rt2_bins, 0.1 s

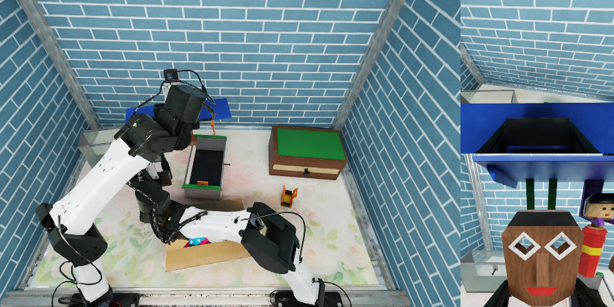R 333 166 300, 98 18 7, 18 -98 1, 61. L 401 79 429, 93 16 -34, 18 -98 1, 56. Camera -132 -48 875, 64 -2 -77, -1 -100 2

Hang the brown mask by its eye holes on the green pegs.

0 130 128 128 128 128 128 201 128 128 128 128 128 128 216
